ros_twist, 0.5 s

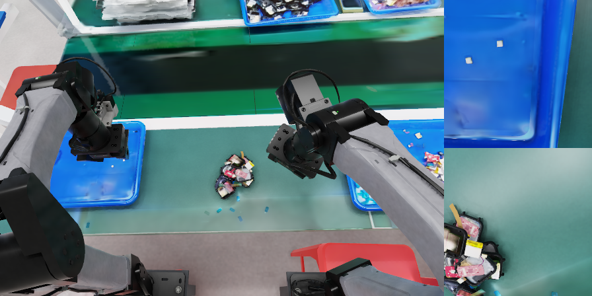R 258 -105 143, 26 12 -96, -48 -84 -24, 35. L 280 290 120, 4 2 -100, 7 -100 -2, 58. Camera -3 0 702, 46 5 -89, 2 -100 -5

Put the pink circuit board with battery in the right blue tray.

right_twist: {linear: {x: 0.001, y: 0.048, z: -0.050}, angular: {x: 0.08, y: 0.09, z: -0.18}}
right_gripper: {position: 0.033}
left_twist: {linear: {x: 0.003, y: 0.013, z: -0.004}, angular: {x: -0.01, y: 0.02, z: -0.01}}
left_gripper: {position: 0.057}
